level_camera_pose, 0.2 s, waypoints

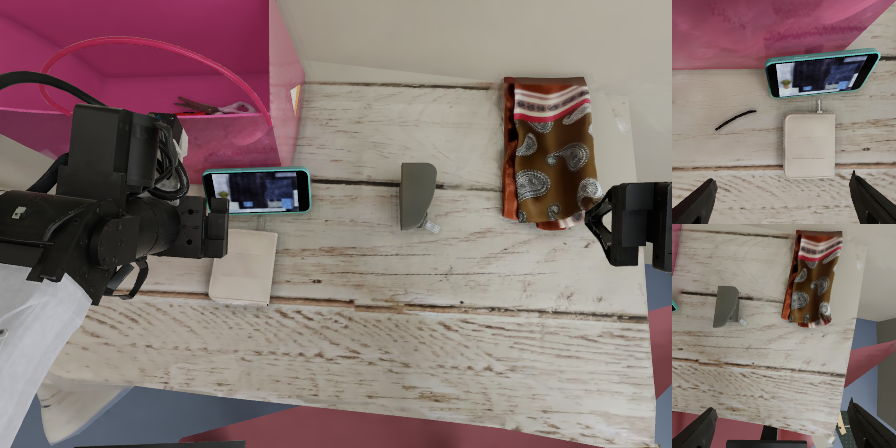R 278 390 163, -3 88 47, 100 1 5, 92. L -185 532 215, 4 91 42, 100 -1 -7, 92. Camera 701, 0 93 37, 100 0 0
R569598291497588547600501505092 L454633304504591542600499493092

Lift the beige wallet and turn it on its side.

L457643305502592540600500494092
